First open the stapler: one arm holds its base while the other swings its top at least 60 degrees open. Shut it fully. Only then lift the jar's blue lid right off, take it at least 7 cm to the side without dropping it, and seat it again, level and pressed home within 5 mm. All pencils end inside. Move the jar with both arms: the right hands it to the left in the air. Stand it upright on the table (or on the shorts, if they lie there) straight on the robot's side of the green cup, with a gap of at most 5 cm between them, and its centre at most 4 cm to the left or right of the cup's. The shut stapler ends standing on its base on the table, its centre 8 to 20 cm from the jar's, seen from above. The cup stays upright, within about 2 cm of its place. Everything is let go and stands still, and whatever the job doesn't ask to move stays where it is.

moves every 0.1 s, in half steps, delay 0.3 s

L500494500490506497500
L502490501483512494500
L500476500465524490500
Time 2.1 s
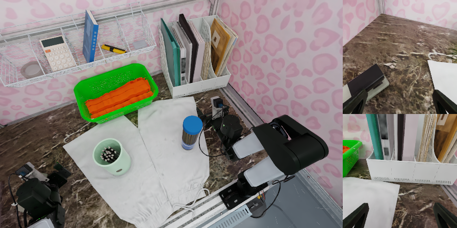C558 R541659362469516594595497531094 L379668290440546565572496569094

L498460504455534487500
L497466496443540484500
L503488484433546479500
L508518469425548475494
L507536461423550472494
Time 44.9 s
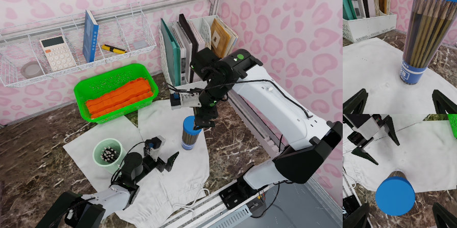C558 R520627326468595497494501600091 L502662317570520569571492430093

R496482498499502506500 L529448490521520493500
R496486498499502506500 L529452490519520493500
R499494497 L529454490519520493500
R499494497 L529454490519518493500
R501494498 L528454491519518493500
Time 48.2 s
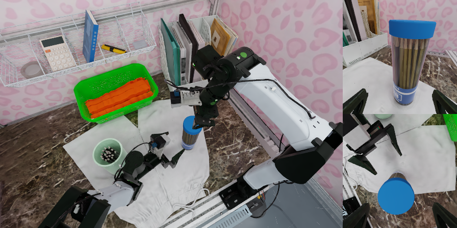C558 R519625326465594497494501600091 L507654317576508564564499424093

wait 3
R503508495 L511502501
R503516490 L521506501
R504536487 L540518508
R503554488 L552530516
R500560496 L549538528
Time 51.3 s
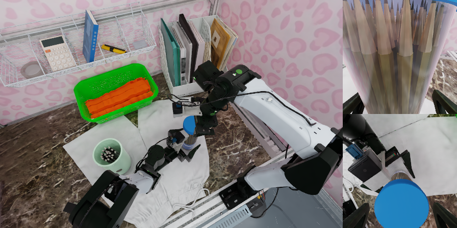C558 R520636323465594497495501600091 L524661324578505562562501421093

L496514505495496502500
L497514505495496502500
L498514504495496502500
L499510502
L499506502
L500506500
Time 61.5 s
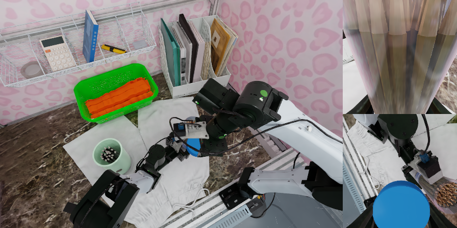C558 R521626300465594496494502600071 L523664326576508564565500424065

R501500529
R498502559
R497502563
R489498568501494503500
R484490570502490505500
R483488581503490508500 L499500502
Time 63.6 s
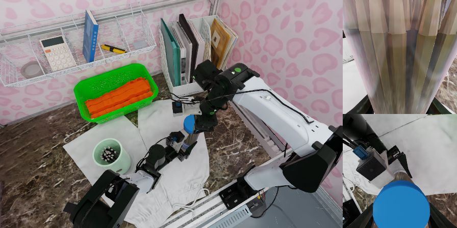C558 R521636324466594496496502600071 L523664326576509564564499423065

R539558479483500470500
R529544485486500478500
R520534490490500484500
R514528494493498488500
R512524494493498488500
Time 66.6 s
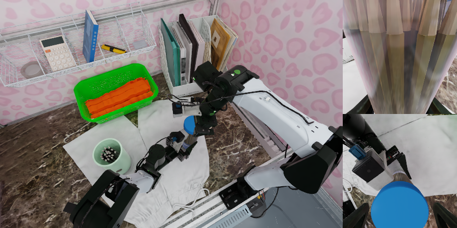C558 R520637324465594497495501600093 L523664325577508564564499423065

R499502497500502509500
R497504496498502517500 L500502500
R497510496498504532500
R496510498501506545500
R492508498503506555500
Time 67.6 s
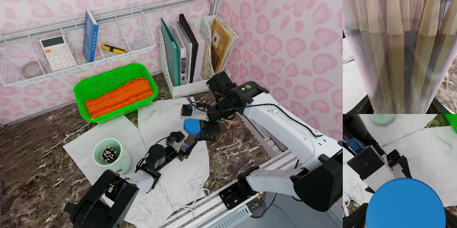C558 R521644323440580497501504600093 L523664325577508564564499423065

R480484506509500551500
R482484505507500550500
R484486506507502550500
R488488503505502545500
R489482504505502531500
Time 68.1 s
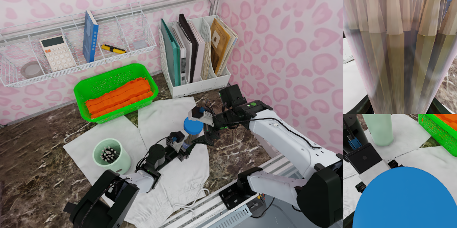C558 R519647323419558500502503600093 L523664325577508564564499423065

R492474507506500520500
R495474506505500513500
R499484502502500510500
R500488500501502507500
R500490500
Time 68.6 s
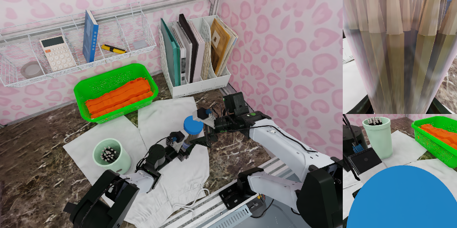C558 R518647323410544501502502600093 L523664325577508564564499423065

R503492499
R504494497
R502496496
R502496496
R502496496
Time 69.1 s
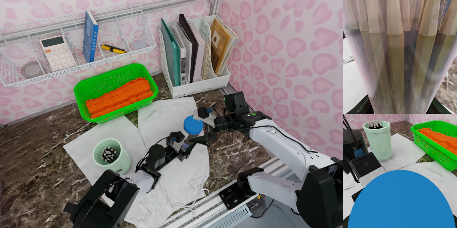C558 R518646324410543502502501600093 L523664325577508564564499423065

R504496497
R504496495
R504496497
R502498496
hold
hold
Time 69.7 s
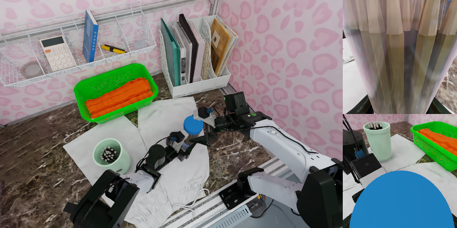C558 R518646324409542502503500600093 L523664325577508564564499423065

hold
hold
hold
hold
hold
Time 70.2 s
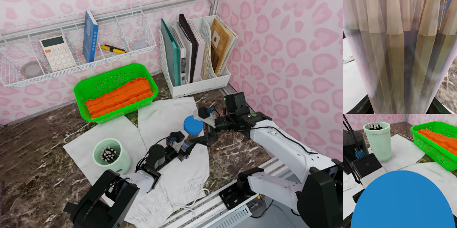C558 R518646323409542502503501600093 L523664325577508564564499423065

hold
hold
L500502500499500502490
R500502500
R500502500501500498490 L500500500500500500530
R500500500501500498490 L499500502500500500530
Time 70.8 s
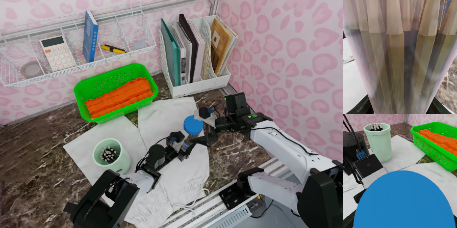C558 R518646323409541502503502600093 L523664325577508564564499423065

R500500500501500498481 L500502500499500502519
R500500500501500498481
R500500500500500500481 L501504498
R498500499500500500481 L498506499
R500500500500500500490 L498506499
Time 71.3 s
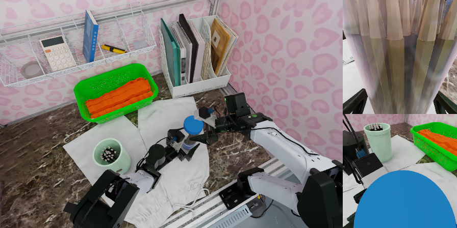C558 R518646324409541503504501600070 L523663326577508564564500423093

R498500499500500500490 L498506499
R500502500500500500490 L483502485
L466496470
R497482501502498501490 L446484454
R496464500505496504490 L433452450503498499500
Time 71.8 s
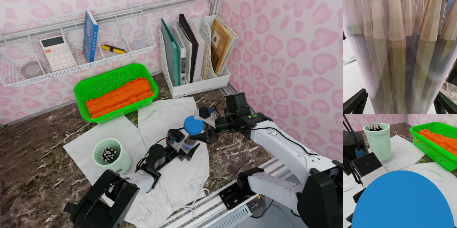C558 R518646324409541503504501600069 L523663326577508564564500423093

R493446501508496506490 L432418452509498495500
R495448502508496506490 L457420466512500494500
R494416504510496507490 L452412461509500495500
R494392504510496507490 L442406454505500498500
R484374497509484509490 L425392444502498501500
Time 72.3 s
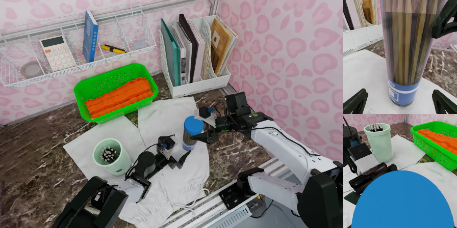C558 R518644323409541502504502600069 L511661317574511566567498425093

R476372486507474508490 L423376448501496503500
R461408470502466505490 L437400452496498505500
R447444457497464505490 L446436454489498508500
R446468450496466505490 L456474459482500509500
R460472463499474506490 L467506467480502510500
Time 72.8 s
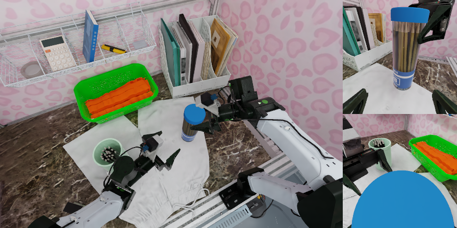C558 R515625325409540498497497600069 L498635310571502570570502429093

R460466476503478508490 L481522475482502509500
R459466480506480510490 L492530480485504508500
R455468478506478510490 L497528483488504506500
R459470485506480512490 L497518483493504505500
R463468493507484512490 L496514485494504504500
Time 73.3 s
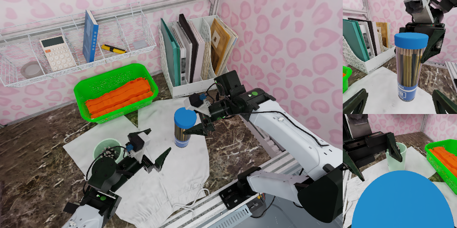C558 R507625317411542482481502598069 L493628307570507571571500430093

R467466495507488512490 L496512485496504503500
R475464497507490512490 L496510485
R482468500506494510490 L496508485
R487476505505496507490 L496508485
R488484506505498504490 L495508487
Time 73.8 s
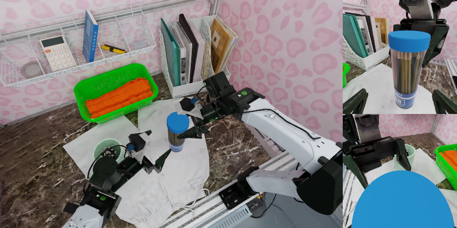C558 R502626314413542474473503596069 L493630307571509570571499429093

R490488506504498502490 L495508487
R490486506 L495506487
R490486506505498503490 L495506487
R491482505505498503490 L495506487
R491480505506498505490 L495506487
R490480502506496505490 L495506487
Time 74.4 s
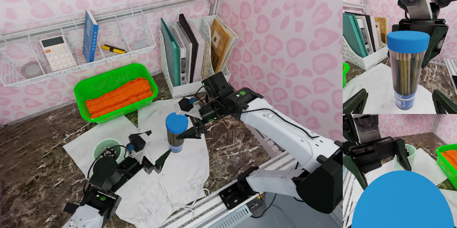C558 R502627314413542474474505596069 L493630307571509570571499429093

R490480502506496505490 L497504488
R490480502506496505490 L498500490
R492480503506496505490 L501500494
R492480503506496505490 L500502496
R492480503505498504490
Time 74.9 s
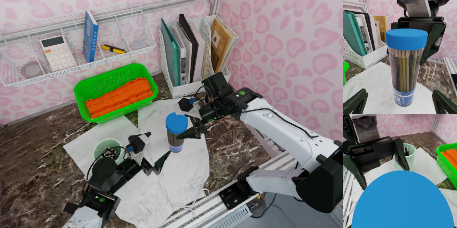C558 R502627314413543474474505596069 L492630306571510570570499429093

R492482503505498504490
R492482503505498504490
R492482503505498504490
R494482504505498504490
R494482504505498504490
R494482504505498504490
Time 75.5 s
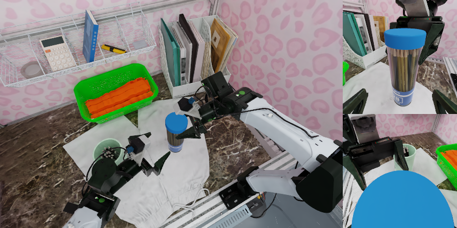C558 R502626314413543474473504596069 L492631305571510569570499428093

R494482504505498504490
R494482504505498504490
R495486502505498504490
R496492500
R496496498
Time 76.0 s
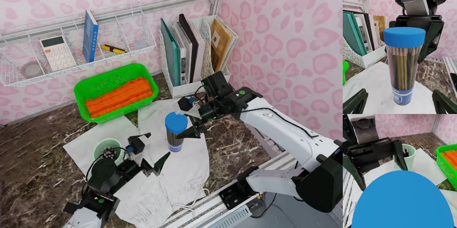C558 R502625315413542475473503596069 L492631305571510569570499428093

R498496499
R498496499
hold
R497496501
R497496501
hold
R498496499
R498496499
R497496501
R498496499 L511502505
R497496501 L519504511
R498496499 L533508525
R498496499 L545512540498498499500
R498496499 L549510550
R497496501 L540502550504494497500
R498496499 L530496548504492495500
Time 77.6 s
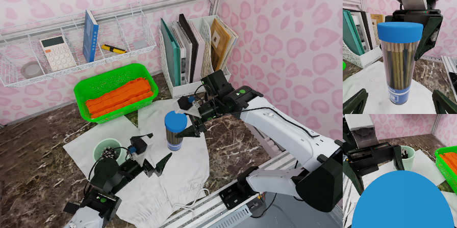C558 R501625315413542475473502596069 L496633306573512567568498427093

R498496499 L518492535504492495500
R498496499 L518492533504494495500
R497496501 L517492530504494495500
R497496501 L518494533502494496500
R497496501 L518498531502494496500
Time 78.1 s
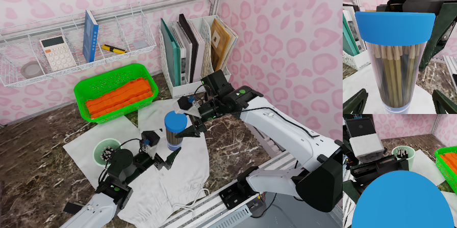C558 R501625315413542474473502596069 L502635311573513568568499427093

L517498528502496496500
L517502528
L516502527500496496500
L513498524502496496500
L509496518502494496500
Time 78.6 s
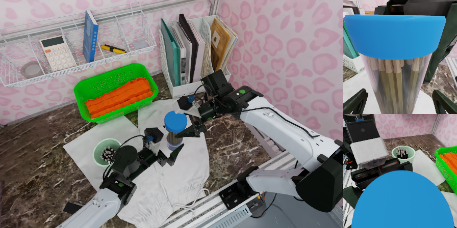C558 R501625315413542475473502596069 L504635314572513568568499427093

L507496517502494496490
L506496516502496496490
L506496516502496496481
L506496516502496496481
L506496516502496496481
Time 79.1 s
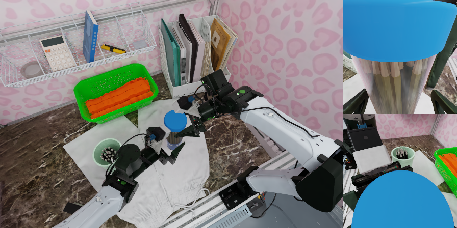C558 R501624315413542475473501596069 L505636315572513568569499427084

L510494511503500495481
L511496510501500494481
L511494510503500495490
L511496510503500495490
L511496510503500495490
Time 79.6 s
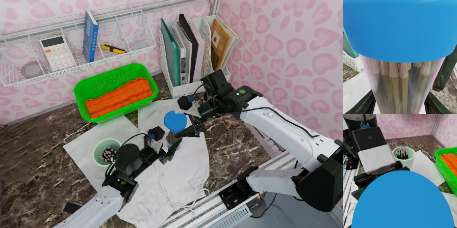C558 R501624315413542474472502596069 L504636316570513570570500429067

L511496510
L511496510
L511494510
L511494510
L510492507
L508492506
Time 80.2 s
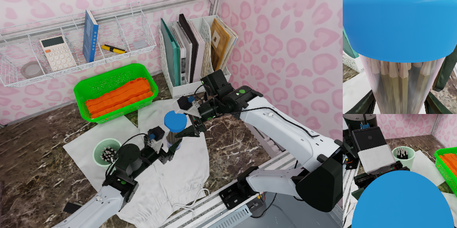C558 R501625315413542475473501596069 L505636316571512570570500429067

L508492506
L508492506
L508492506
L508492506
L508492506
R499498497 L508492506
R499498497 L508492506
R499498497 L508492506
R499498497 L506492505
R499496497497500501526 L503484504504500497490
R499498497497500501526 L501478503508500497490
R529494505499502497516 L501468503511500496490
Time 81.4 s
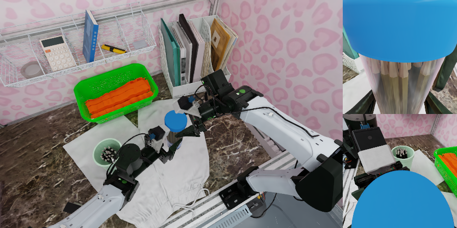C558 R501625315413542475473501596069 L505636317571512570570500429067

R562504514498510490500 L498450504517500493490
R587506522497526488500 L485434490522500491490
R599514516494536486500 L471422477526500488490
R576522499492528485500 L472422475526500488490
R569530495488530483500 L461418457528500489490
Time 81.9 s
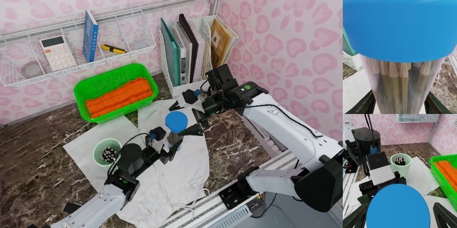C558 R505617319409536479477497597093 L505639317571514569570498429067

R566540501482532482500 L448416446529500490490
R568542506482536482500 L443422439528500489490
R551544500482526482500 L443428435527504491490
R529548494482514482500 L446436432526508492490
R517556493479508483500 L451444432525510494490
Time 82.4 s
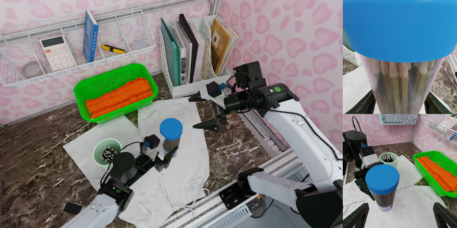C558 R519612323406534499497493600093 L498639308571514569570498429067

R516556494481508484500 L451450432525512494490
R513554495482508482500 L450458429526514497490
R513554495482506482500 L452464433525514499490
R513552495484506483500 L447468435524516501490
R515552496484508483500 L445474438523518502490
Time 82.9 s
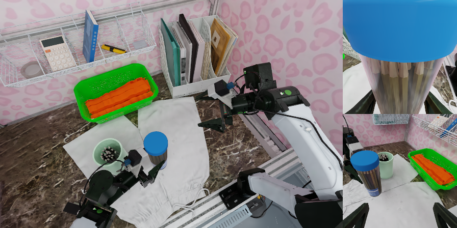C558 R521611322406534502500494600093 L488639296573512567568497427067

R515552496484508483500 L444484440521518503490
R515552496484508483500 L446500441515520505490
R515552496484508483500 L446510441513522506490
R513552495484508483500 L446514445511524505490
R513552495484506483500 L450526447511524505490
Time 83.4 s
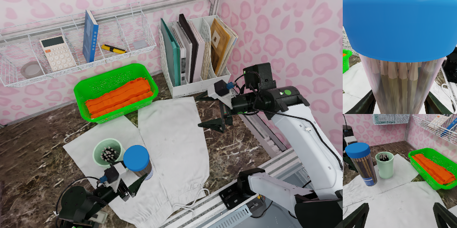C558 R521611322406534502500495600093 L474639286576509564565500424067

R512546497485506484500 L457536451511524505490
R513542500489506486500 L463544453509524504490
R511540501489506486500 L480528464512522503490
R511540501492506485500 L496516471513518504490
R511540501490506484500 L508516475513516504490
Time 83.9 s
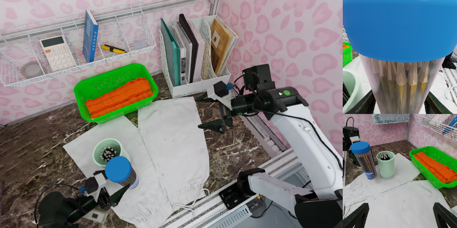C558 R521613322406535501500498600093 L461648281579511560561498421067

R513540502492506485500 L508520479510512503490
R513540502492506485500 L506524483506508501490
R513540502492506485500 L505518485506506501490
R511540501492506485500 L504512487508504502490
R511540501492506485500 L503502488510504503490
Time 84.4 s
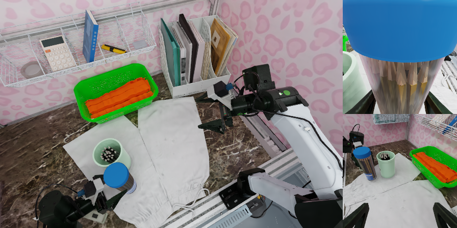C558 R521613321406535501500498600093 L460654279582511556557497418067

R513540502492506485500 L503502490510504503490
R513540502492508485500 L503504490510504503490
R513540502492506485500 L503512490508504502490
R511540501491506487500 L502508487506504501490
R511540501492506485500 L502498487506504501490
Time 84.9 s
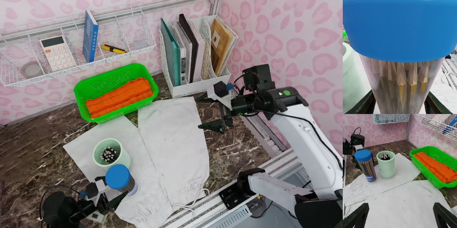C558 R521613321406535501500498600093 L460657278582511556557497418067

R511540501492506485500 L502494487
R513540502492506485500 L502494487
R513540502492506485500 L502494487
R513540502492506485500 L502496487
R511540501492506485500 L502496487
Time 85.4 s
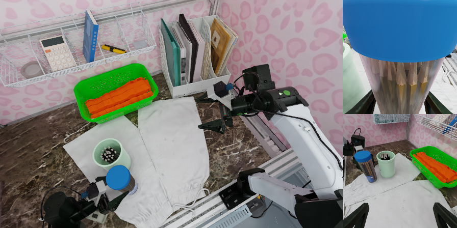C558 R521613321406535501500498600093 L460657278583510555556499417067

R511540501491506487500 L501496489
R511540501491506487500 L501496489
R513540502492506485500 L501496489
R511538501492506485500 L501496489
R511538501492506485500 L501496489
R513538502492506485500 L501496489
R512538503492508485500 L503496490
R513538502492506485500 L503498493
